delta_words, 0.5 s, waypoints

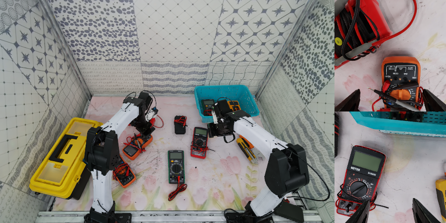R 257 771 486, 0 94 35, 99 -4 10, 62. L -131 796 515, -2 99 13, 75 10 -65, 92. Camera 889, 0 78 63, 100 -1 0

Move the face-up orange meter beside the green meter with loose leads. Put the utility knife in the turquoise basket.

R right 67 down 7 near 29 tipaway 5 ccw 6 tipleft 3 close 1 L right 7 down 17 near 8 tipnear 4 ccw 1 tipright 4 open 1
